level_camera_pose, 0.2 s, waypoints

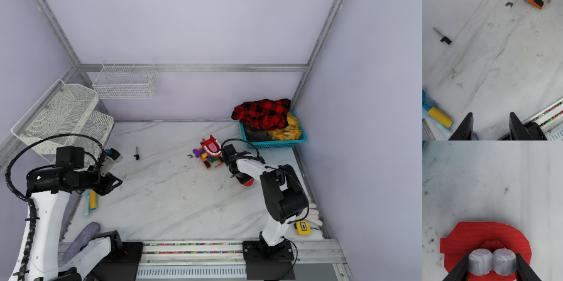R 179 826 432, 40 87 28, 44 8 -89, 49. L -356 632 307, 24 87 43, 87 0 -49, 39. Camera 883, 0 79 62, 100 -1 0
R545707358540587528544508411049 L411658327524587543587500451039

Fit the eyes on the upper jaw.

R545708359541587529544509411004 L411658327525587543587500450038
